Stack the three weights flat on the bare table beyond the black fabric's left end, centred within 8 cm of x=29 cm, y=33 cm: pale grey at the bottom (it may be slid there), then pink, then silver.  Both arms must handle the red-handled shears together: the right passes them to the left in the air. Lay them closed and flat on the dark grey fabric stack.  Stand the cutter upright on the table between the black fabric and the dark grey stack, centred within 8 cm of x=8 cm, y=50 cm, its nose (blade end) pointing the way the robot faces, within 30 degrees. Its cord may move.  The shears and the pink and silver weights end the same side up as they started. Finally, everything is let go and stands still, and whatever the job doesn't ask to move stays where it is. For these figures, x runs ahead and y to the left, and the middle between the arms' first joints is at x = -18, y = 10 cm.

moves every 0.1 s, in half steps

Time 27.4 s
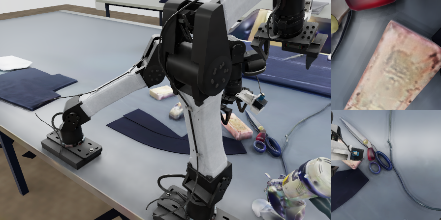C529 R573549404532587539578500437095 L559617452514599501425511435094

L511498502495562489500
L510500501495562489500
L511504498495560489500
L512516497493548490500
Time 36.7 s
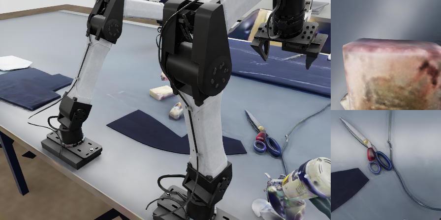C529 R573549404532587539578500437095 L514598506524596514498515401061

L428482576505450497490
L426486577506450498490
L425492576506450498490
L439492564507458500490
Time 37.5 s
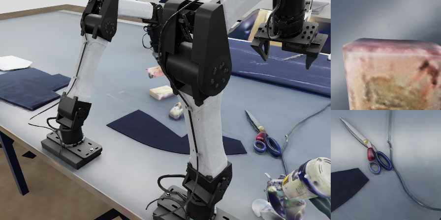C529 R573549404532587539578500437095 L500600519520596520530514406061

L497552517507494503490
L499550517507494503490
L499540520508494502490
L500536522508494502490
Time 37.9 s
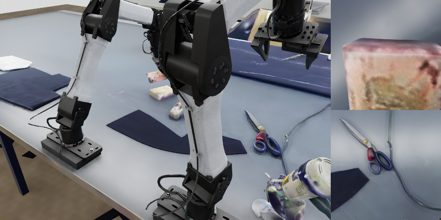C529 R573549404532587539578500437095 L500605519520596520530514406061

L489550509500494507490
L481560500496496512490
L477570494491496515490
L474576493489496517490
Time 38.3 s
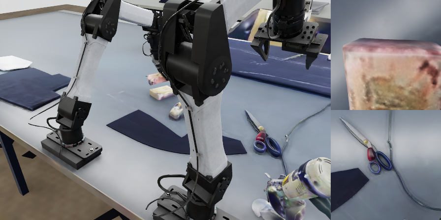C529 R573549404532587539578500437095 L500608519519596519530513406061

L476568497491496515490
L474564493491496515490
L472558494491496515490
L471556493491496515490
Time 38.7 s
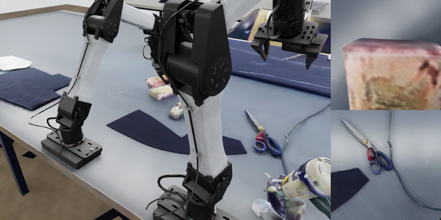C529 R573549404532587539578500437095 L499611518517597517530511405061

L468558492491496515490
L466560489489496517490
L463560488489496517490
L465560490489496517490
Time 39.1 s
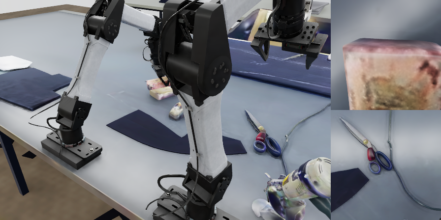C529 R573549404532587539578500437095 L499613517516598515530509405061

L466554492491496515534
L470550494491496515534
L468548492493496514529
L464552485488496518500
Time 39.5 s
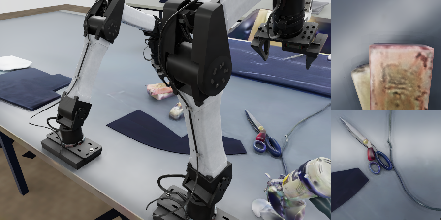C529 R573549404532587539578500437095 L500612519518597517531511405093

L460558479486496519500
L460558476484496520500
L465556475486498519500
L474546479488498515500
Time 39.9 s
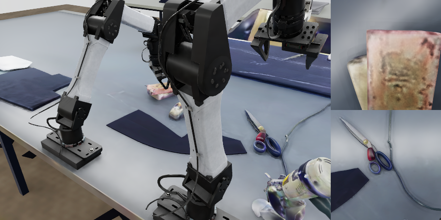C529 R573549404532587539578500437095 L497615518514598516531511406094

L484536487491500511500
L492524491494500506500
L498510497
hold
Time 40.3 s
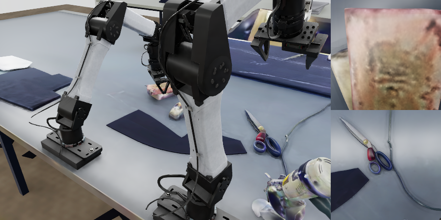C529 R573549404532587539578500437095 L494620516509599512531508405094

L503496501
L503498501
L503498501
L504496502
L504496502
L504496502
L504496502
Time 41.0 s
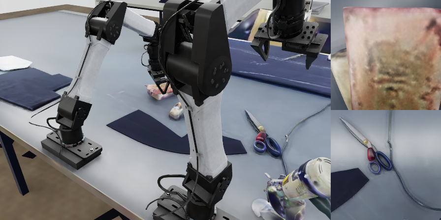C529 R573549404532587539578500437095 L494620516509599512531508405094

L503496501
L503496501
L502496499
L502496499
R502504503498506501461 L499480498
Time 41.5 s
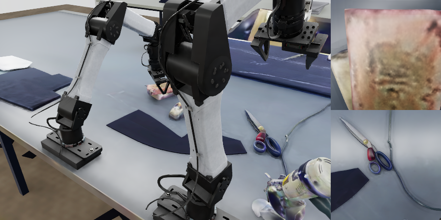C529 R573549404532587539578500437095 L494620516509599512531509405094

R503508505498512501461 L498464497
R508518509495522503479 L494436492
R510526515493530504500 L493406490
R515530516492534506500 L494390492
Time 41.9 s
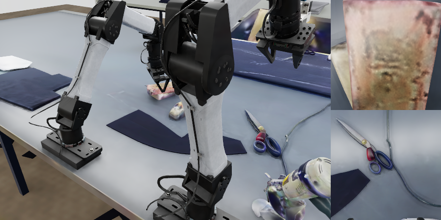C529 R573551406533588535573500432056 L493615515508599510531507405094

R519536518492544506500 L501392480503494498500
R524540518492552506500 L505406463498490501500
R523542521491558508500 L516446441493480504500
R526544521491562508500 L531474427490474507500
